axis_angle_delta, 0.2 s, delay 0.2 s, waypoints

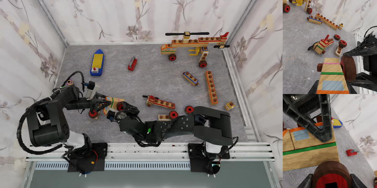R 187 125 140, 81 50 -31, 56 -49 66, 51. L 217 193 152, 19 -96 -20, -86 -26 44, 31. Camera -127 9 879, 47 2 -88, 1 -100 -2

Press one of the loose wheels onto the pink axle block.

right position: 1.3 -0.8 -1.0; rotation: -0.39 -0.26 -0.88 5.8; gripper: 1.0
left position: -1.0 -0.5 0.5; rotation: -0.40 0.91 -0.06 4.9; gripper: 0.0
